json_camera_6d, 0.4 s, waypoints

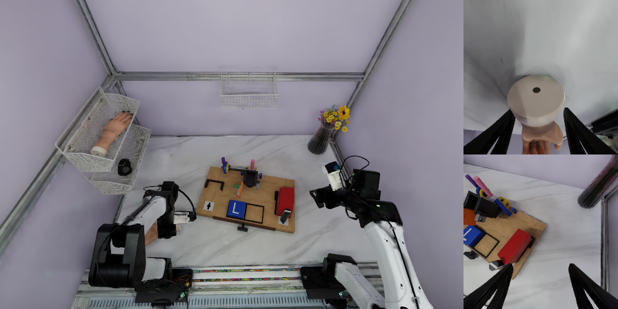R 340 132 760, -24 -7 97, 95 -24 21, 80. L -270 307 850, -19 65 74, 26 76 -60, 71. Camera 883, 1 -63 -77
{"right": {"position": [0.340, 0.132, 0.760], "rotation": [-0.219, -0.968, -0.120, 0.947, -0.240, 0.213], "gripper": 0.080}, "left": {"position": [-0.270, 0.307, 0.850], "rotation": [0.947, -0.076, 0.311, 0.258, 0.757, -0.600], "gripper": 0.071}}

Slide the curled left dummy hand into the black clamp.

{"right": {"position": [0.340, 0.132, 0.760], "rotation": [-0.219, -0.968, -0.120, 0.947, -0.240, 0.213], "gripper": 0.080}, "left": {"position": [-0.270, 0.306, 0.851], "rotation": [0.946, -0.078, 0.313, 0.260, 0.758, -0.598], "gripper": 0.066}}
